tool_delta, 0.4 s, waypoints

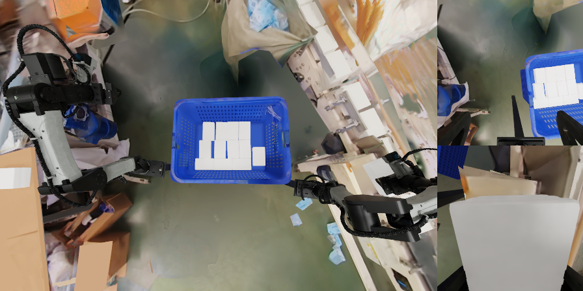R 640 758 -40, 14 98 17, 90 -20 39, 83. L -446 580 272, 7 89 46, 99 -2 -13, 94. Camera 1757, -6 99 12, 100 6 0

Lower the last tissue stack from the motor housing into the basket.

R612480464498505496491 L500500500
